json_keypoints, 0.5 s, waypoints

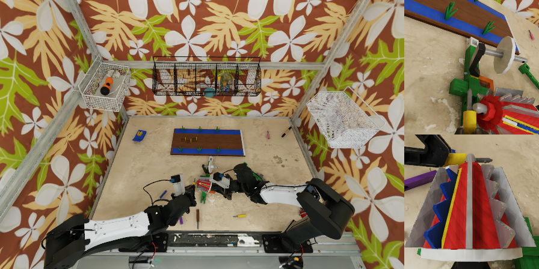R 217 9 70, 15 85 -51, 98 -17 0, 14. L 204 104 106, 82 -39 -42, -13 -85 52, 10. Camera -109 64 874, 63 0 -78, 0 -100 1
{"right": {"points": [199.3, -93.3, 130.6, 201.0, 11.6, 69.9, 233.9, 5.7, 70.0]}, "left": {"points": [105.1, 150.9, 155.9, 201.6, 91.7, 113.3, 205.6, 117.2, 97.7]}}

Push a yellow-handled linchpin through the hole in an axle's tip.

{"right": {"points": [175.3, -88.6, 125.8, 165.1, 16.3, 67.5, 185.0, 15.7, 66.5]}, "left": {"points": [114.0, 148.0, 171.9, 216.7, 95.2, 137.7, 219.3, 111.4, 126.3]}}
